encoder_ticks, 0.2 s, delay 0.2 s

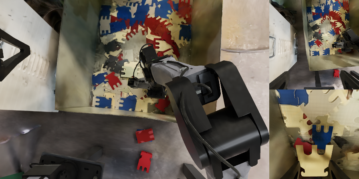R joints 31 143 83 -34 1 -61, 327 -20 140, -8 -5 -100, 100 3 -8, 53. L joints 11 78 98 -84 7 10, 278 259 591, 45 -2 -89, 0 -100 3, 92. Camera 207 4 803, 16 11 -98, 16 -98 -8
2397,3678,2995,1656,2056,1350,53,2177,2930,3166,1089,2131,2160,92

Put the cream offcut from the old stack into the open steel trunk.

2394,3799,3020,1801,2057,1359,48,2177,2930,3166,1089,2131,2160,92
